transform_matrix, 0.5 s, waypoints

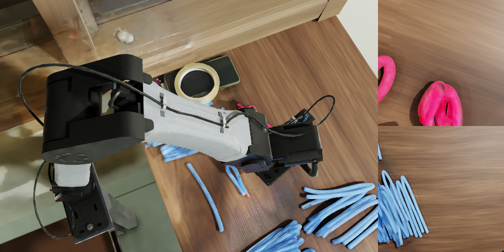R 280 -272 313, 48 -3 -88, -3 -100 1, 92. L 383 128 24, 36 9 -93, 29 -96 2, 51. Camera 154 4 758, 13 32 -94, 92 -38 0
right matrix: 0.875 -0.034 0.483 0.280 -0.024 -0.999 -0.028 -0.272 0.483 0.012 -0.875 0.313; gripper: 0.092
left matrix: 0.887 0.286 0.363 0.383 0.271 -0.958 0.093 0.128 0.374 0.016 -0.927 0.024; gripper: 0.051

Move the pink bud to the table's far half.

right matrix: 0.875 -0.034 0.483 0.280 -0.024 -0.999 -0.028 -0.272 0.484 0.012 -0.875 0.313
left matrix: 0.897 0.302 0.321 0.392 0.282 -0.953 0.110 0.132 0.339 -0.008 -0.941 0.004; gripper: 0.050
